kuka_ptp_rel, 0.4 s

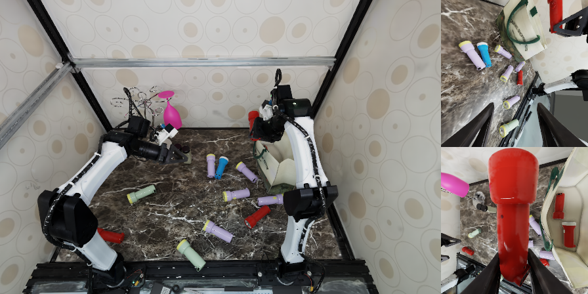R joints 6 112 135 -88 -20 12, 409 -204 306, 37 38 -85, 5 -92 -39, 39. L joints -16 97 90 -55 55 -3, 338 79 257, 6 -85 -52, -46 -48 75, 68. Camera -120 -59 878, 64 -2 -77, -1 -100 1

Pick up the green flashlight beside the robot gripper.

R: PTP_REL {A1 -2.72, A2 1.49, A3 0.59, A4 0.56, A5 4.25, A6 -3.14}
R: GRIP(19.3)
L: PTP_REL {A1 4.21, A2 -2.37, A3 -1.79, A4 -9.08, A5 -9.67, A6 16.82}
L: GRIP(68.0)
